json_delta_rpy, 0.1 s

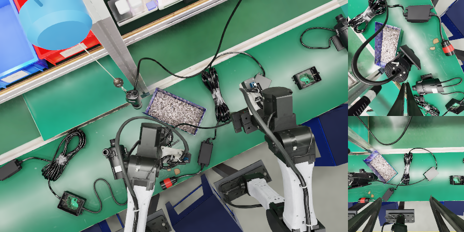R 278 -281 313, 45 0 -89, -3 -100 -1, 92. L 291 13 218, 11 -21 -97, -81 55 -21, 2. Camera 286 -40 1087, 9 -4 -100, -43 -90 0

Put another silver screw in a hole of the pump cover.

{"left": {"position": {"x": 0.1, "y": -0.2, "z": -0.3}, "rotation": {"roll": 0.1, "pitch": 0.2, "yaw": -0.1}, "grip": 0.00}}
